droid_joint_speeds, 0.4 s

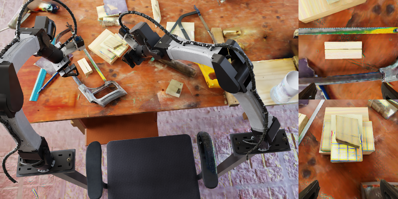R joints 49 133 105 -19 1 1, 404 54 70, 46 50 -73, 74 -68 1, 89. L joints -8 106 77 -51 18 53, 365 297 73, 12 -32 -94, -89 -46 4, 93. Camera -223 21 983, 41 -2 -91, -9 -100 -2

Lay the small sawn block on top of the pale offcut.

[0.00, -0.81, -0.93, 0.06, -0.01, 0.00, 0.05, -0.13, 0.22, -0.04, 0.28, -0.03, -0.10, 0.00]
